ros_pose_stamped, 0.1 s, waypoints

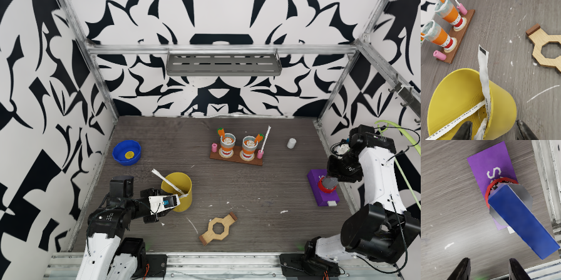R 250 -403 190, 16 -6 -98, -36 -93 0, 35. L 163 187 177, 44 -66 -60, -88 -19 -44, 39. Camera -151 59 883, 64 -1 -77, -1 -100 1
right_pose: {position: {x: 0.2504, y: -0.4033, z: 0.1903}, orientation: {x: 0.979, y: -0.183, z: 0.086, w: 0.016}}
right_gripper: {position: 0.0351}
left_pose: {position: {x: 0.1625, y: 0.1871, z: 0.1773}, orientation: {x: 0.636, y: -0.631, z: 0.436, w: 0.087}}
left_gripper: {position: 0.0389}

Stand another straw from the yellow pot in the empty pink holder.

right_pose: {position: {x: 0.2508, y: -0.4028, z: 0.1899}, orientation: {x: 0.979, y: -0.185, z: 0.086, w: 0.014}}
right_gripper: {position: 0.0355}
left_pose: {position: {x: 0.1688, y: 0.1898, z: 0.1791}, orientation: {x: 0.641, y: -0.624, z: 0.441, w: 0.069}}
left_gripper: {position: 0.0388}
